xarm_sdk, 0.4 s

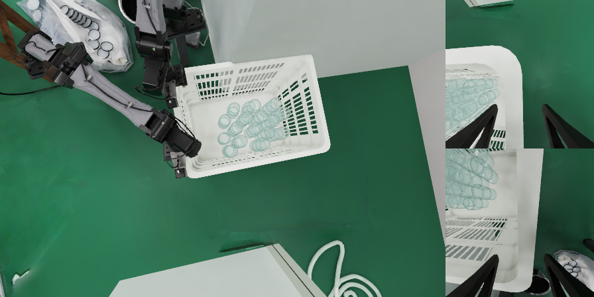R -228 -135 333, -15 -8 -99, 15 98 -10, 73. L -490 -82 315, -44 -1 -90, 18 98 -10, 73. Camera -518 -143 1110, 1 -11 -99, -34 -93 10
right.set_servo_cartesian([-228.2, -134.6, 333.2, -174.4, -7.5, 170.4])
right.set_gripper_position(671)
left.set_servo_cartesian([-489.6, -81.8, 314.5, -173.7, -25.6, 166.6])
left.set_gripper_position(674)

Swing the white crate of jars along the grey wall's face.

right.set_servo_cartesian([-209.2, -134.1, 373.6, -171.9, -3.4, 169.6])
right.set_gripper_position(679)
left.set_servo_cartesian([-493.7, -85.5, 377.2, -171.0, -30.6, 165.3])
left.set_gripper_position(678)
